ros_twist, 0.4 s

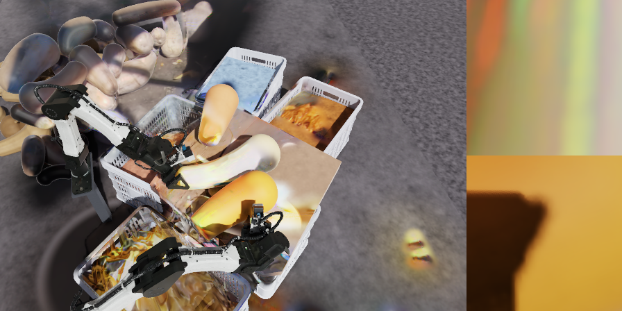R 572 -131 76, 29 91 -30, 96 -30 1, 42. L 381 122 47, 62 -24 -74, -6 -96 26, 91. Camera 328 -664 1098, 19 61 -77, 95 -30 0

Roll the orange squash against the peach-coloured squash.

right_twist: {linear: {x: 0.001, y: -0.001, z: -0.002}, angular: {x: -0.01, y: 0.00, z: -0.01}}
right_gripper: {position: 0.042}
left_twist: {linear: {x: -0.053, y: -0.030, z: 0.017}, angular: {x: 0.05, y: 0.07, z: 0.11}}
left_gripper: {position: 0.050}
